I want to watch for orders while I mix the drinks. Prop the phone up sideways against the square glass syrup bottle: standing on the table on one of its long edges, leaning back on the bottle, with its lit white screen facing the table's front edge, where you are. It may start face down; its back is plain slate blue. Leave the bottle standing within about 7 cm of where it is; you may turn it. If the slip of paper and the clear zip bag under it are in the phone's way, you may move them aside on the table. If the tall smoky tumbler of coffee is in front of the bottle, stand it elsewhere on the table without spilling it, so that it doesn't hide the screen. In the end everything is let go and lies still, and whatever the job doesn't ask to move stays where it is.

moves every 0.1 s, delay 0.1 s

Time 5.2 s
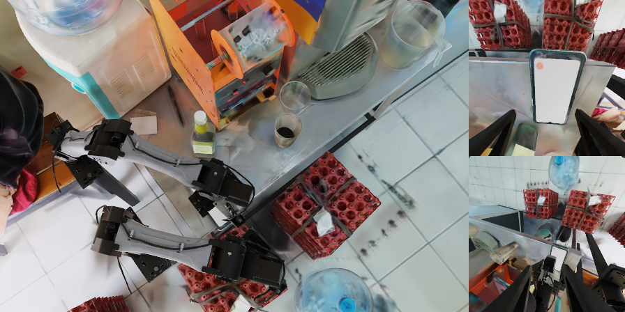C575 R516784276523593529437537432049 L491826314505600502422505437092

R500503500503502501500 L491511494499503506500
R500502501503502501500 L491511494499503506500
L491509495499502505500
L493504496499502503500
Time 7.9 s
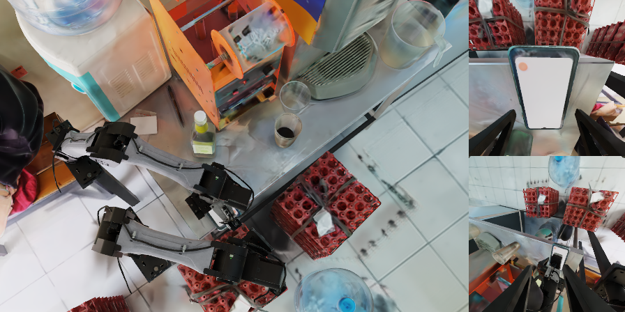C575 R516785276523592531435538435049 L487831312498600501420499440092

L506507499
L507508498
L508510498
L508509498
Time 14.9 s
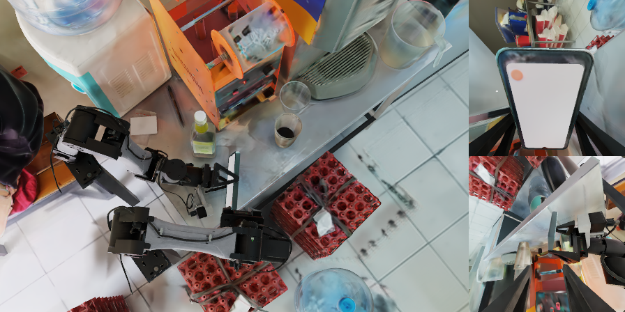C575 R509797297497580560400492505049 L503821323597525492476597505083

R495496509503500503500 L507472505497498486490
R496496508503500502500 L506474504496498487490
R497497505 L505476502497499488490
R497498502 L504478500497499490490
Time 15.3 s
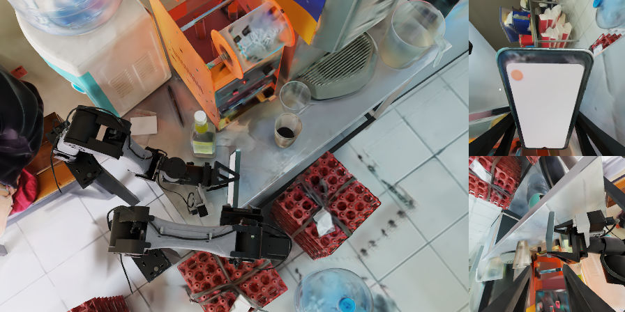C575 R509797299496578562400491505049 L504819324598521492480598505083

R497499501 L503481500497499491490
R497499500 L503484501498499493490
R497499500 L502488501498499495490
R497499500 L501493501
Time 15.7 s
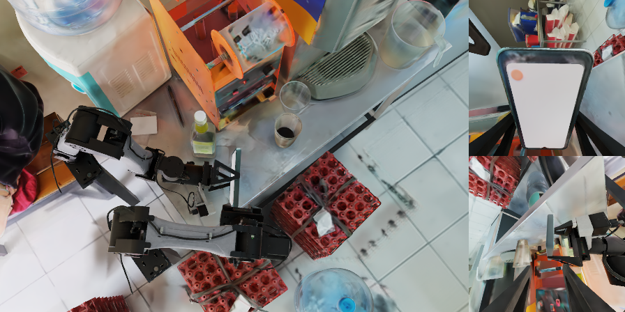C575 R509797299496578563401491505049 L505815324599514492486599503083

R497499500 L501497501
hold
hold
hold
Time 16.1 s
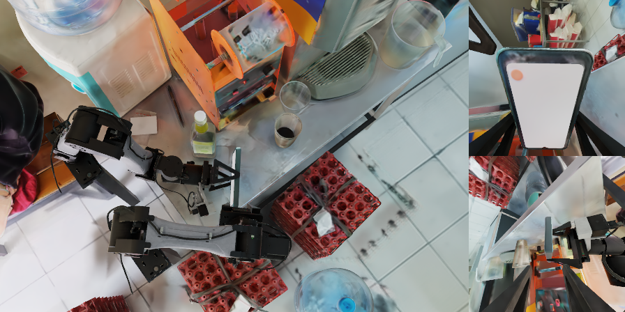C575 R508797299495578563401490505049 L505814324599512492488599502083

hold
hold
R499506503
R498512507501500499500
R498520514
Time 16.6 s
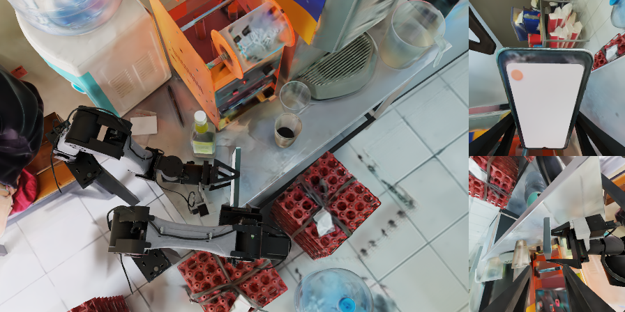C575 R507798300493577563401488504049 L505814324599512493488599502083

R505524518501501496500
R511522519501501492500
R515519518501502491500
R516511511501502491500
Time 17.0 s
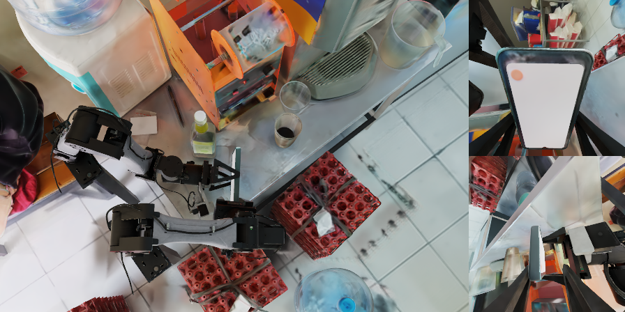C575 R503807306488576563402482503049 L505814324599512493488599502083

R517503506500503490500
R516498502500502491460
R513498501500502492460
R509496501501501494472
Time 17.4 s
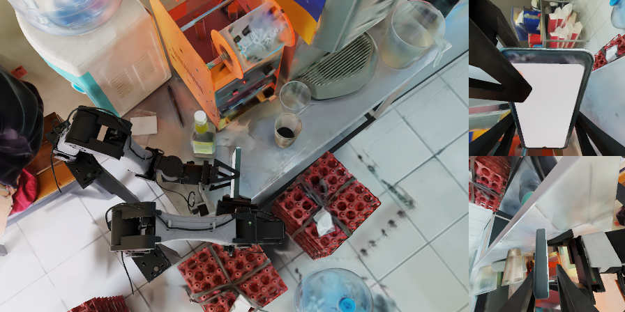C575 R506809307492577563401487504022 L505814324599512493488599501083

R502495501501501497485
R502495501501501497486
R502496501501501498486
R502497501 L500501500501500501514
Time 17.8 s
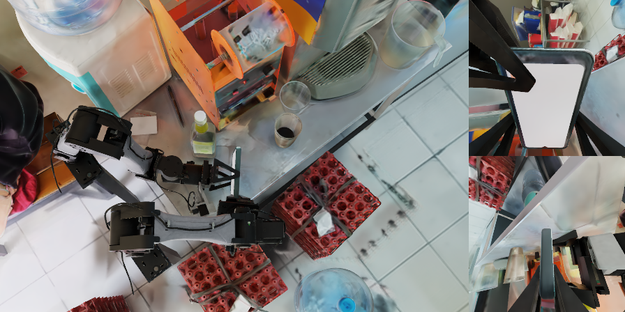C575 R506809307494577563401489505016 L505813324599511493489599501083

R502498501 L500503500501500501510
R502498501 L500503500501500501508
R503497501 L499504500
R503497501 L499504500
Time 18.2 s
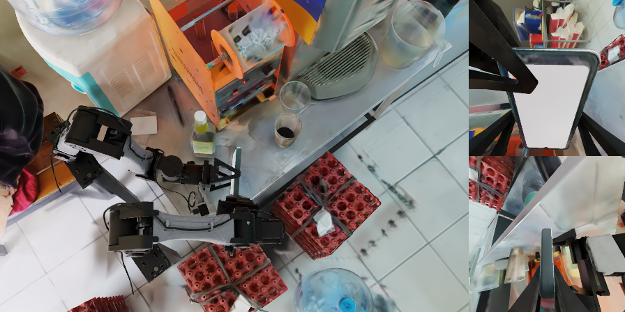C575 R506809307494577563401488506016 L505813324599511493489599501091

R503498501 L499504500
R503498501 L486503501
R503498501 L473501502
R506498486498497498490 L465492503499499501500
R509497472494496497490 L464478504497498500500
R505499468492492498490 L469466503493497499500
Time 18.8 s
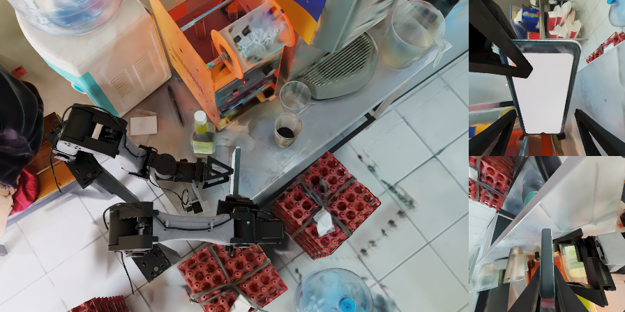C575 R507808307495577563401490505016 L499813326599513495488599502091

R497505467489488501490 L472462503490496499500
R487512472488485505490 L474467505488495501500
R476516480488482509490 L474475507488494504500
R470515485488480510490 L473480509487494505500
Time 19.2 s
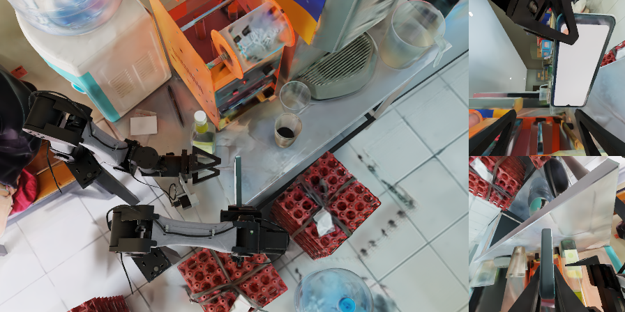C575 R508806300495581558400496496016 L492796328600505498495600492091

R471513489490482510490 L476488508489495506500
R467512495491481511490 L476490509489494507500
R461512501492479513490 L477490510489494508500
R463511501493481513490 L480494508490495507500
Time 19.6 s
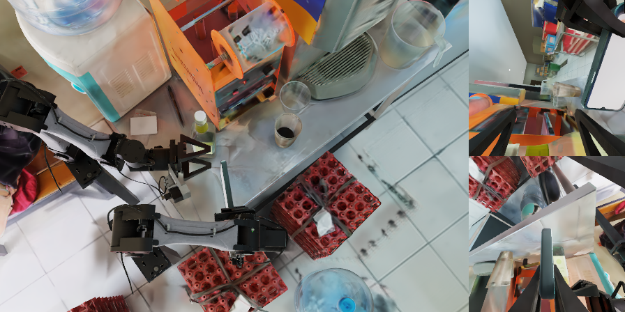C575 R503808300485585551402494482016 L486785332600504505497598481091

R459512504494481515490 L481488510490495506500
R456512507494481516490 L482484510489494506500
R457511508494482516490 L484480509489495504500
R459510513495483516490 L484471510488494503500
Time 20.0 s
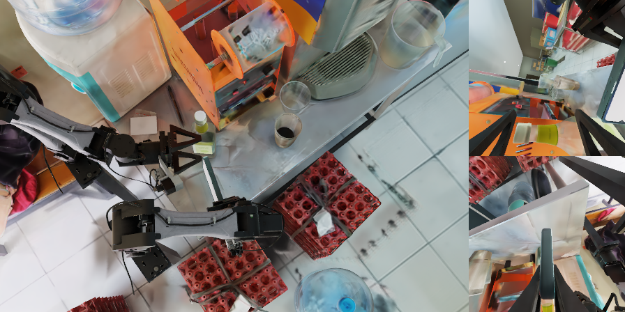C575 R495809305473585546407489465016 L481779336599507511496596472091

R462510516496484515490 L483473511488494505500
R463510520497484515490 L482472513488494506500
R466511523498487515490 L480471515487494508500
R470512526499490515490 L480474516488493510500
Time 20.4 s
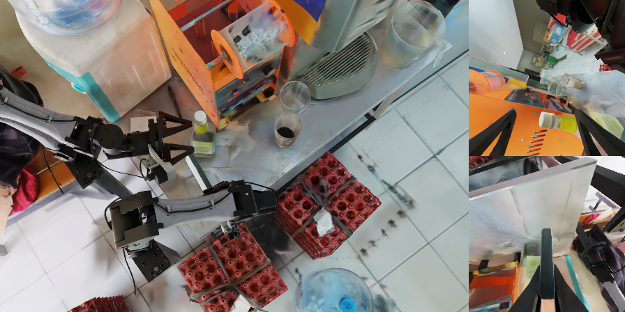C575 R488810314462583541415486450016 L476766339598508516499592461091

R474512527499492515490 L480477516488493512500
R480513523498495513490 L478482517489493514500
R487513518498497511490 L478488516489493514500
R493512513498499508490 L479493514491494514500
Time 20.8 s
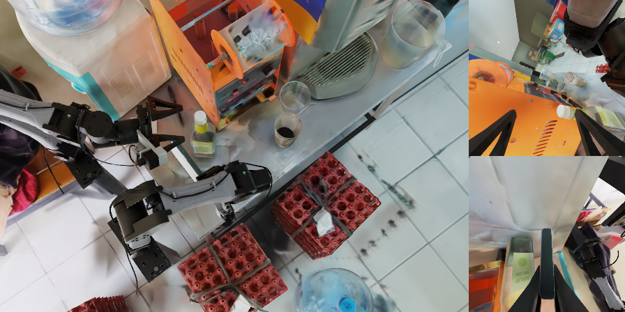C575 R482812324452579538422481440016 L472753343597515520497587450091

R496511511498500507490 L481498512492495513500
R497510509498500506490 L483500510493496511500
R498509506497500506490 L488504506495497509500
R499509504497500505490 L490505504496498508500
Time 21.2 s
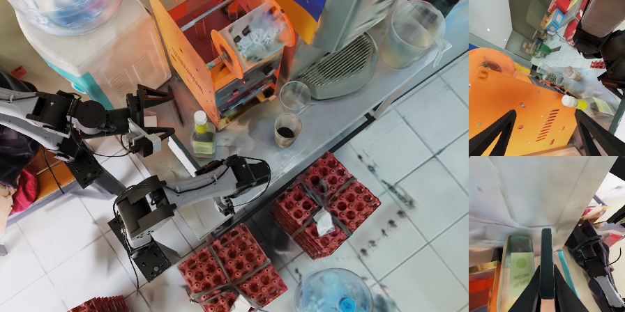C575 R480813328449577539423480439016 L467748347594525523492583444091

R500508502497500505490 L491504503496498507500
R500508502497500505490 L492501503496498507500
R500509502497500505490 L492500503496498506500
R500509502496500505490 L492500504496498506500
